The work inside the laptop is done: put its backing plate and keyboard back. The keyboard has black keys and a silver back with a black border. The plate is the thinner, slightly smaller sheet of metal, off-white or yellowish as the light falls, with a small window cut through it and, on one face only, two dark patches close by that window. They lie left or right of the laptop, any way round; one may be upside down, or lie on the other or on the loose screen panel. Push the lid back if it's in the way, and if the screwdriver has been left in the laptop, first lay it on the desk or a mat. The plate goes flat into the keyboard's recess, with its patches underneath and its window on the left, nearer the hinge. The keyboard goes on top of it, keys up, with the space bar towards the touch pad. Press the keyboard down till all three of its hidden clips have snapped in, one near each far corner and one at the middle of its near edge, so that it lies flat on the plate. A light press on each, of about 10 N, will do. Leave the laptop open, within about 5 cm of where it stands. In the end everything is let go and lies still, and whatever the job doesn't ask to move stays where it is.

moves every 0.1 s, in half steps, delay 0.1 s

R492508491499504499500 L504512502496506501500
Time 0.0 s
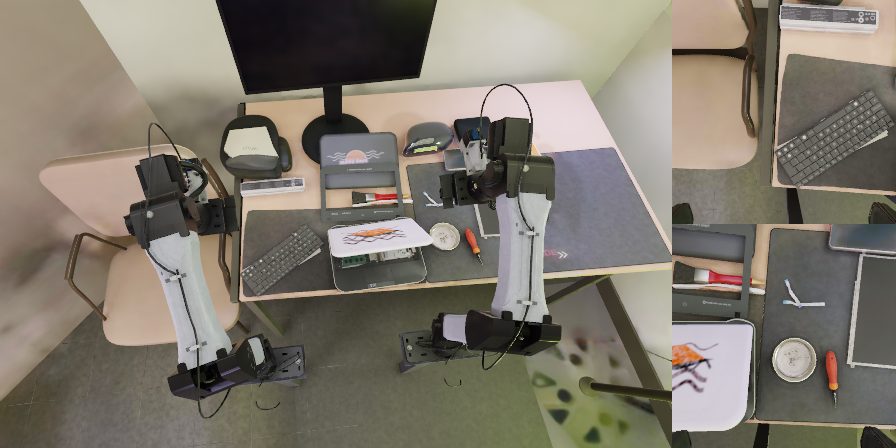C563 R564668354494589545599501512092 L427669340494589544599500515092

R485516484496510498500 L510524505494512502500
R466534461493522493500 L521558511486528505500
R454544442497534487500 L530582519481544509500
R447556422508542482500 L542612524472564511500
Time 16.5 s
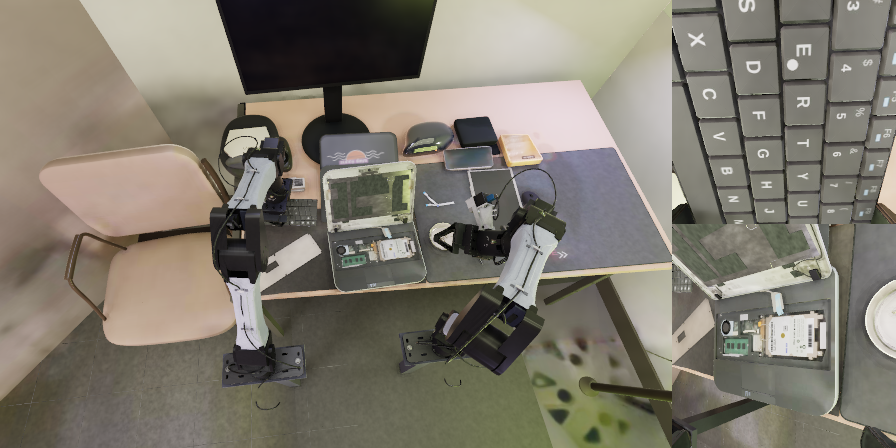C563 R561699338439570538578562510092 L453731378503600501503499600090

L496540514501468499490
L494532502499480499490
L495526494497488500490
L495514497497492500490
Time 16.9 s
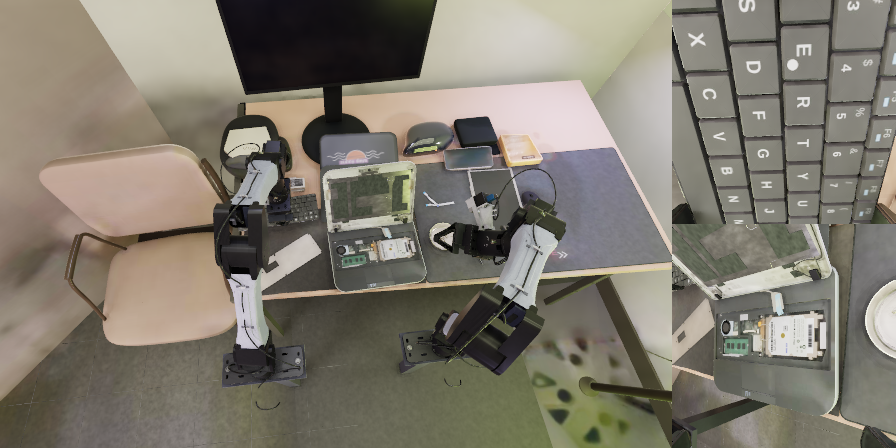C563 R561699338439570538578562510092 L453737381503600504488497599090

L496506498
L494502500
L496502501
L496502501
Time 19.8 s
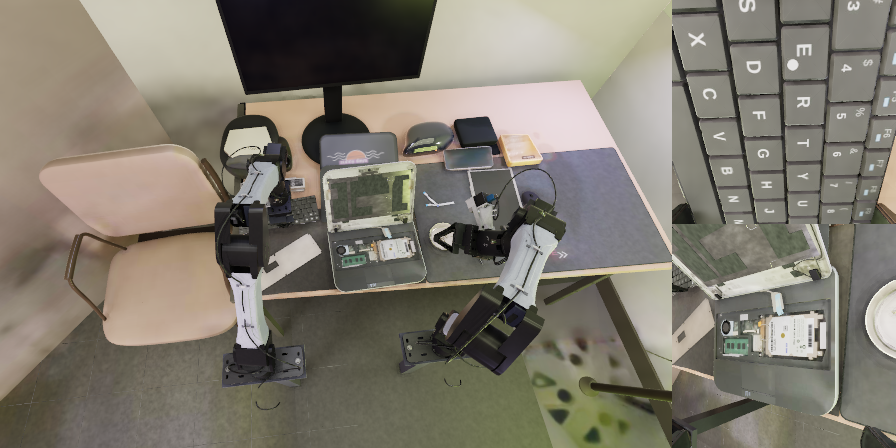C563 R561699338439570538578562510092 L453739380503600502485498599090

L497518497
L497518497496500501490
L497514497
L497514497497500500490
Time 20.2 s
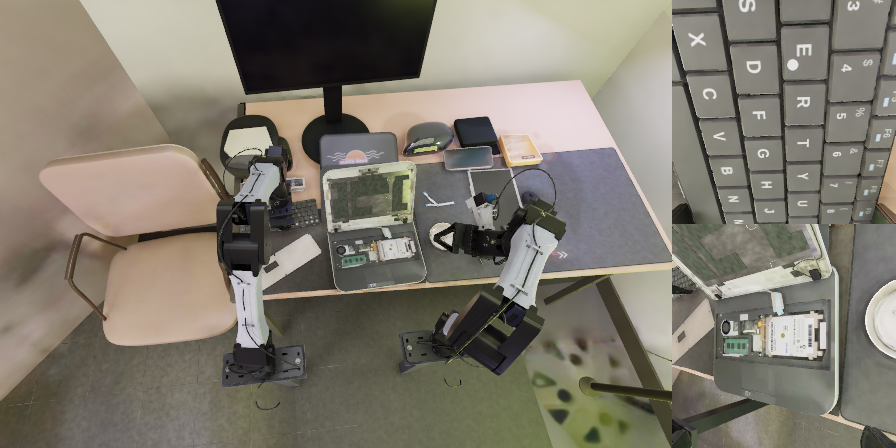C563 R561699338439570538578562510092 L453742379503600499485501599090

L496516496496500501490
L496520496
L498522494494500500490
L500500500500500500490
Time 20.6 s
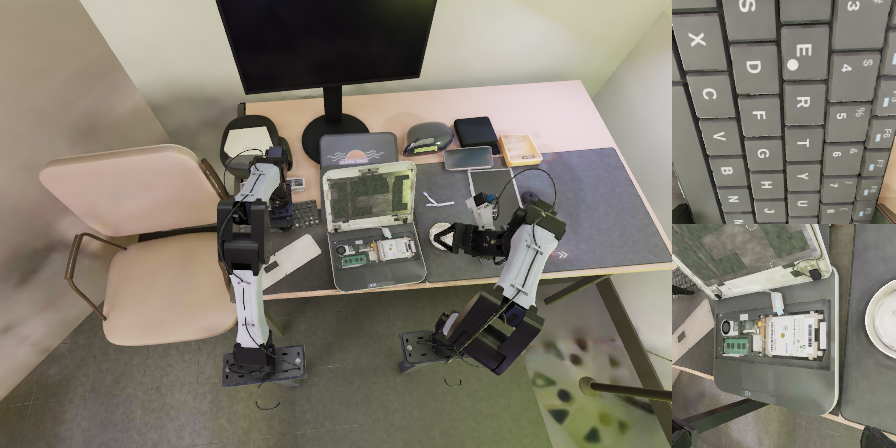C563 R561699338439570538578562510092 L453743379503600498485502599090

hold
hold
hold
L500502500500500500514
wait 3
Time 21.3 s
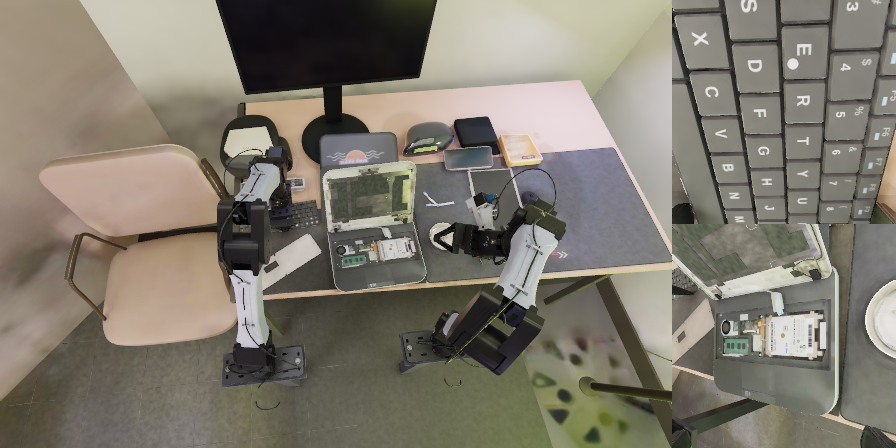C563 R561699338439570538578562510092 L453743379503600498485502599092

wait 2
L500500500
hold
L500490503
L500482503503500500500
L501458510
L501436513506502500500
L501416513507512499500
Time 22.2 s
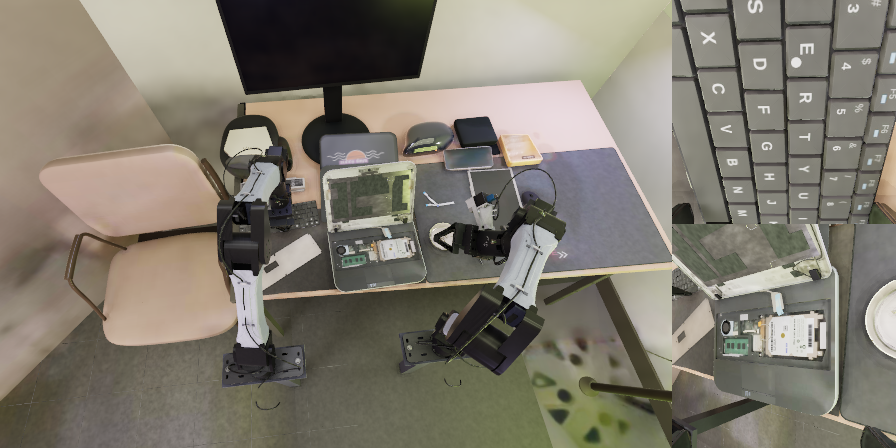C563 R561699338439570538578562510092 L453741379503600497485504599092

L501408507507520499500
L502416496507542499500
L502422490509560498500
L503436479511580498500
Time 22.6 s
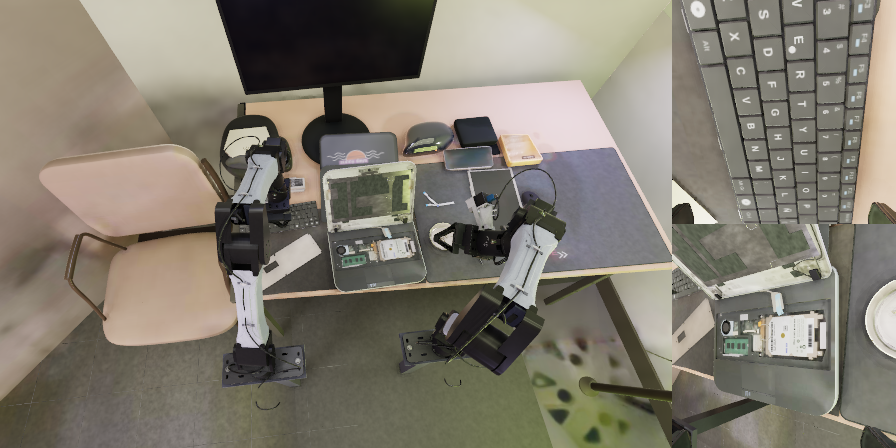C563 R561699338439570538578562510092 L453733377503600493495507600092

L503446476513594497500
L504458462509602498500
L504470459507608499500
L504478456507610499500
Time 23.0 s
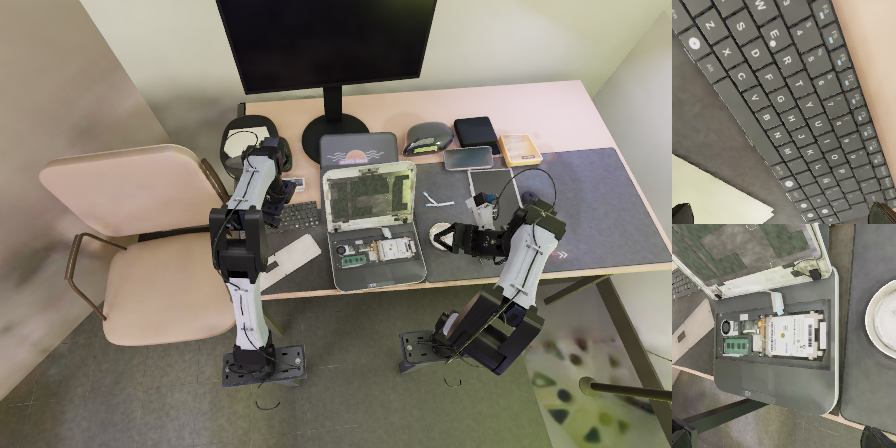C563 R561699338439570538578562510092 L453728373503600494535505594092

L504476456509612498500
L504474456510612499500
L505474458510612499500
L505476458510612499500
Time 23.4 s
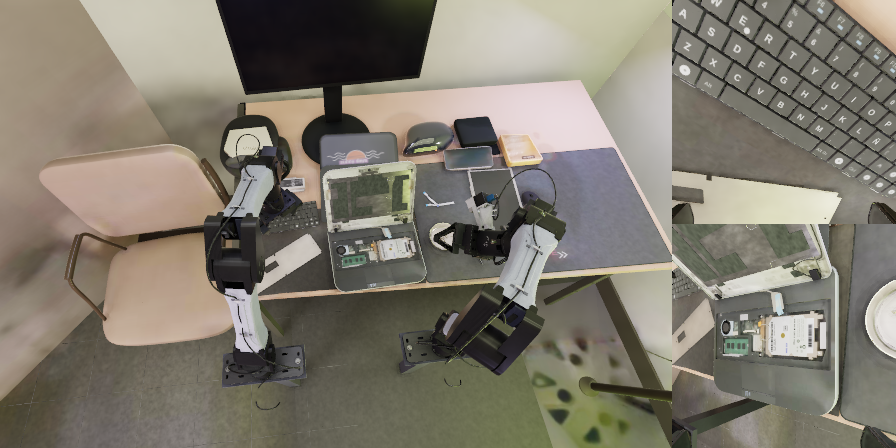C563 R561699338439570538578562510092 L452728365502600494576503565092

L505478458510612499500
L507480456511614501500
L508480458511614501500
L508480458513614502500
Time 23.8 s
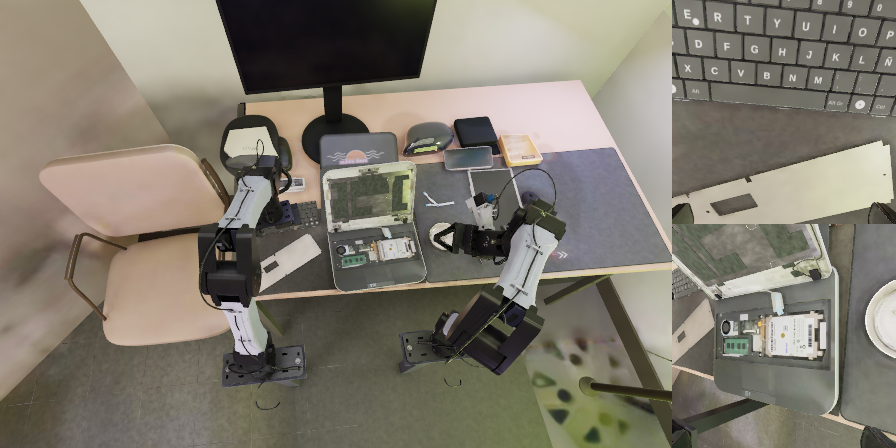C563 R561699338439570538578562510092 L452728359501600496598500520092

L508482458513614502500
L507482456512614505500
L508482458512614505500
L508490461514608507500
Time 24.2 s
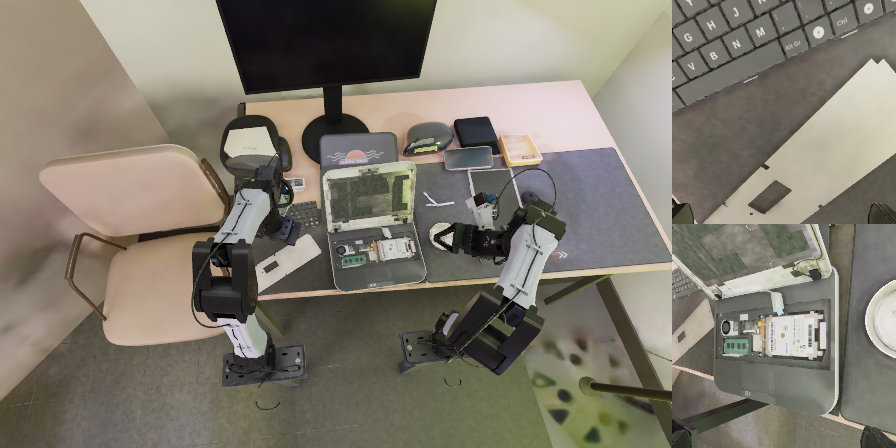C563 R561699338439570538578562510092 L452727352501600500595499469092

L505498463515604508500
L505514469514588507500
L504528475512574508500
L504536480508554506500
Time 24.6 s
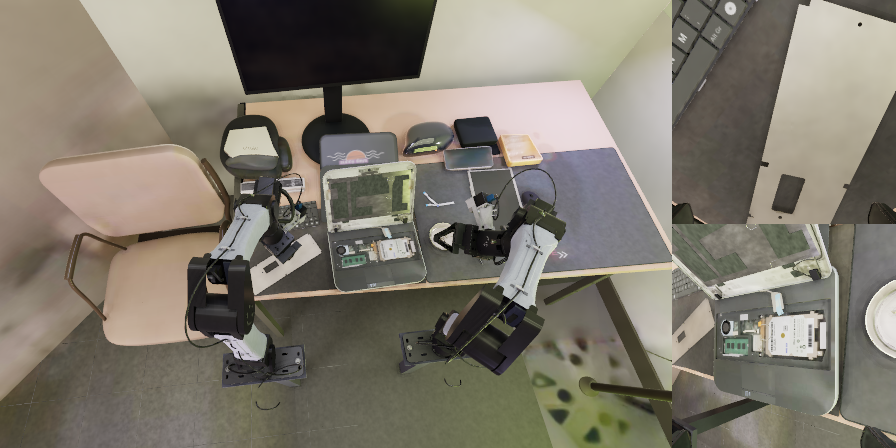C563 R561699338439570538578562510092 L453729348500600506572504431092

L504538480504538504500
L504524486503524503500
L505516488500516503500
L503508492500512503500
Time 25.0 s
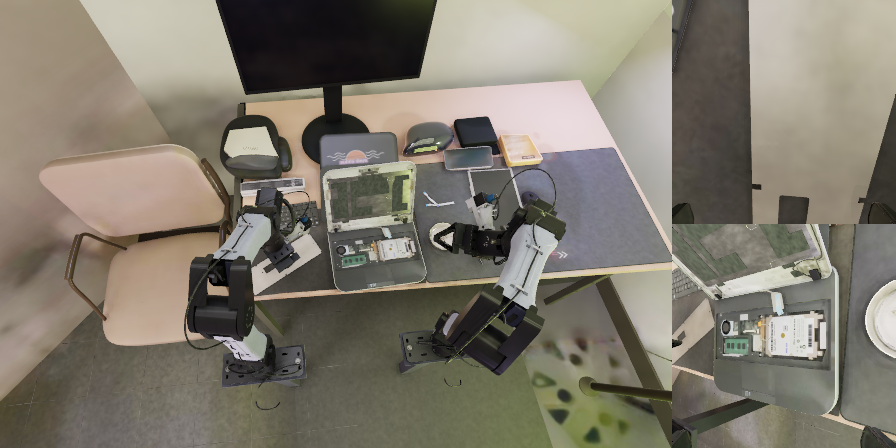C563 R561699338439570538578562510092 L453735346500600508561506421092

L503506492500510503500
L503506492500510503500
L503506492500508503500
L503504492500508503500
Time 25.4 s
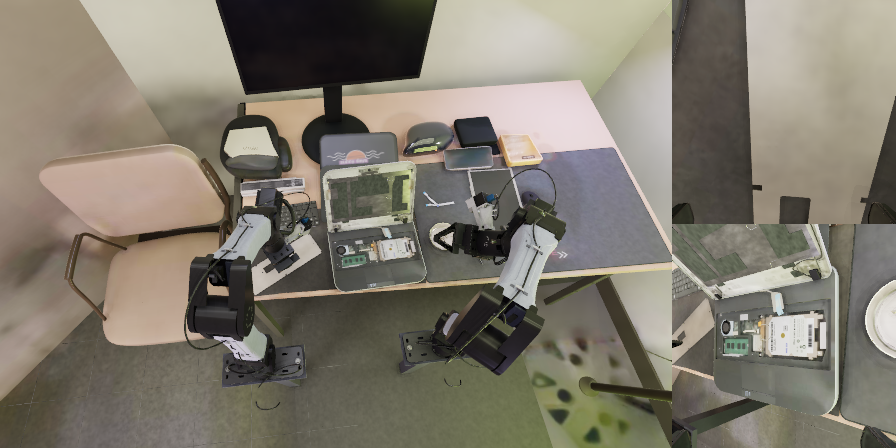C563 R561699338439570538578562510092 L452736346500600508560507420092

L505504490500508503500
L505504490500508503500
L505504490500508503500
L503504492501508501500
L503504492500508500500
L503502495500506500500
L503498497
L503498497
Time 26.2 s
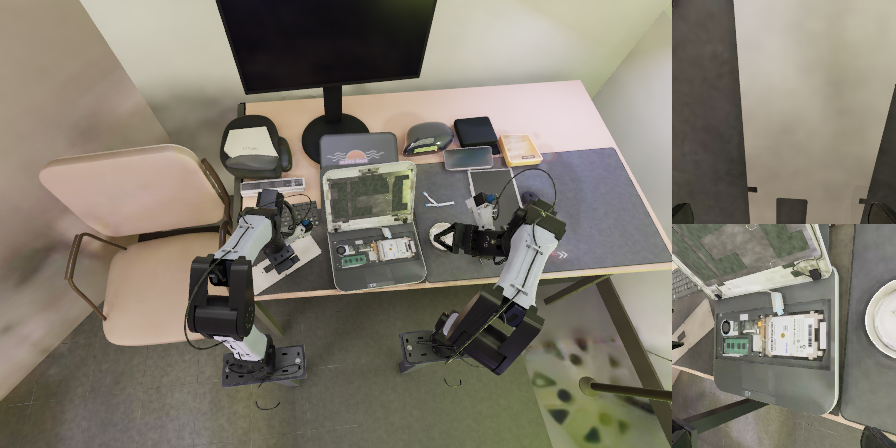C563 R561699338439570538578562510092 L453736345499600507558506419092

L503498497
L503498497
L503498497
L503498497
L503498497
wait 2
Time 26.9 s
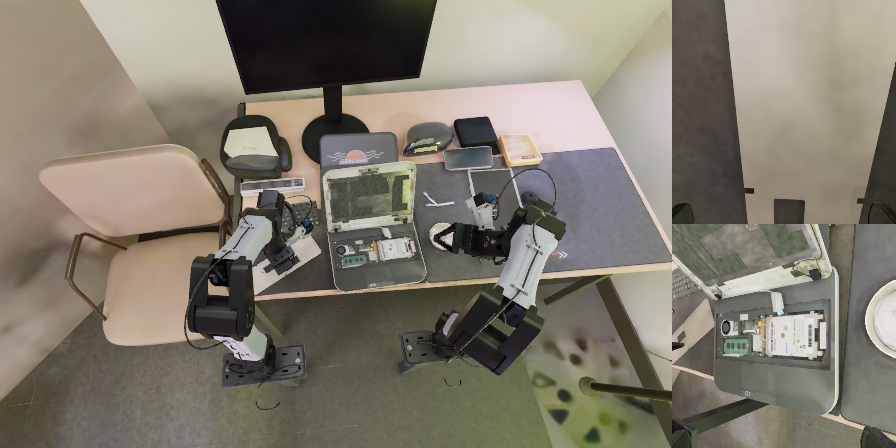C563 R561699338439570538578562510092 L453737345499600507557506418092

L501496501
L501496501
L501496501
L500496503
L500496503
L500502500500500500500
L500508497497500500500
L500510497
L499514496493500501500
L499518493492500499500
L499524493490500501500
L499526490489500502500
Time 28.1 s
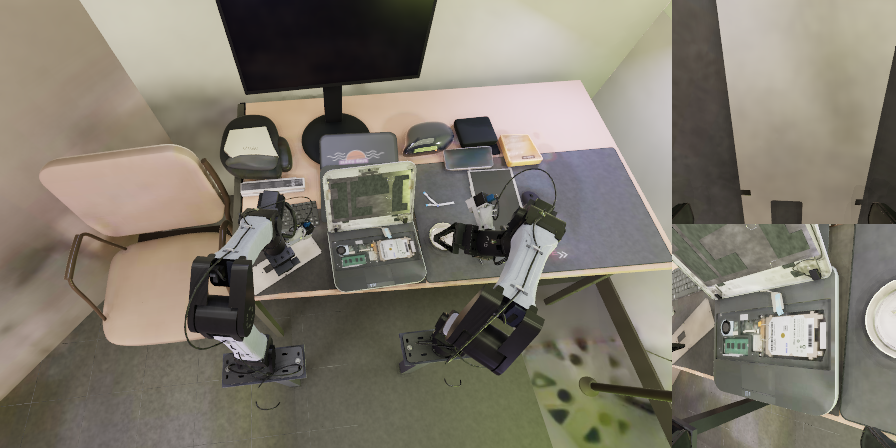C563 R561699338439570538578562510092 L453737344499600506556506418092

L499528490487498501500
L499528490487498501500
L499528490487498501500
L499526490489498502500
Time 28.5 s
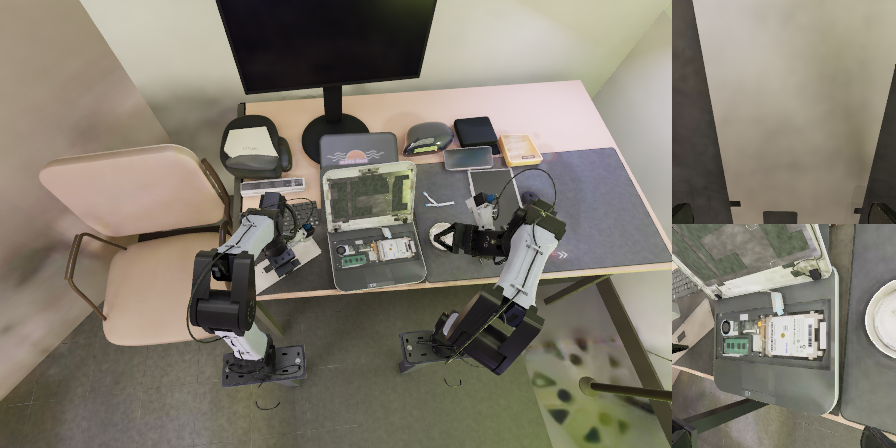C563 R561699338439570538578562510092 L453740343499600502556503417092

L499526490489498502500
L498526489489498502500
L498528489487498501500
L498528489487498501500
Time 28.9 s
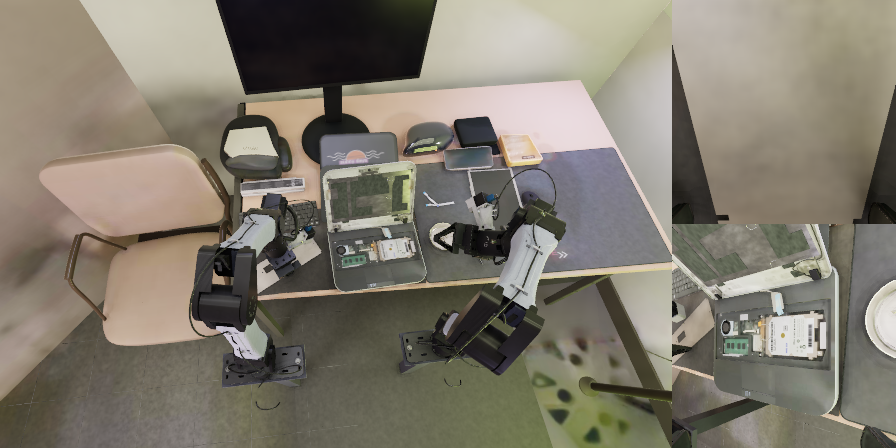C563 R561699338439570538578562510092 L453742342499600499556500417092

L497528487487498501500
L497534484486498502500
L500500500500500500500
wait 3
L500508497497500500494
L500512494496500501494
L499516493494500502488
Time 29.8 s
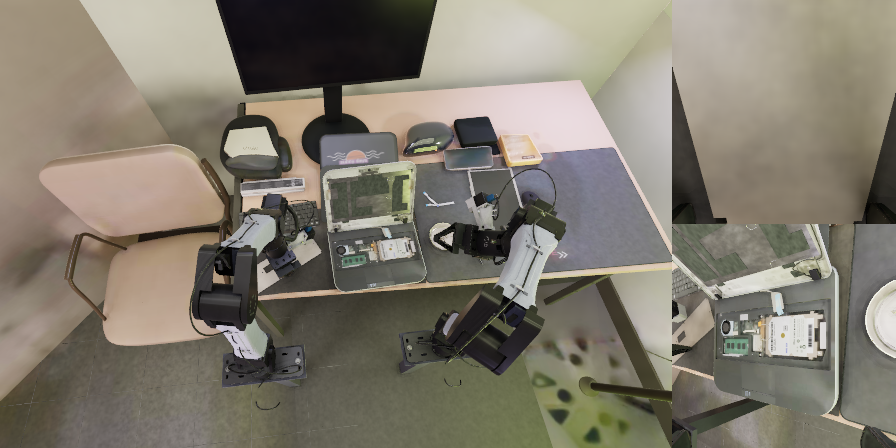C563 R561699338439570538578562510092 L453742342498600499556500417088

L499516493494500502488
L499516490494500502488
L499516490494500500488
L499516490493498501494
